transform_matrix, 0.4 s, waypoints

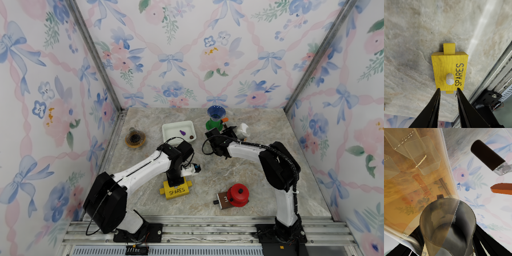R 447 -169 129, 69 -69 -22, 69 54 48, 73. L 196 153 95, 1 -1 -100, -96 -27 -1, 29. Camera -120 83 879, 63 0 -78, 0 -100 1
right matrix: 0.211 0.689 0.694 0.447 0.488 0.541 -0.685 -0.169 -0.847 0.483 -0.222 0.129; gripper: 0.073
left matrix: 0.273 -0.962 0.013 0.196 -0.962 -0.273 -0.015 0.153 0.018 -0.009 -1.000 0.095; gripper: 0.029

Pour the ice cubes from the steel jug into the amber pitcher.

right matrix: 0.165 0.718 0.676 0.441 0.437 0.561 -0.703 -0.175 -0.884 0.411 -0.222 0.125; gripper: 0.032
left matrix: 0.273 -0.962 0.012 0.195 -0.962 -0.273 -0.016 0.153 0.018 -0.007 -1.000 0.095; gripper: 0.030
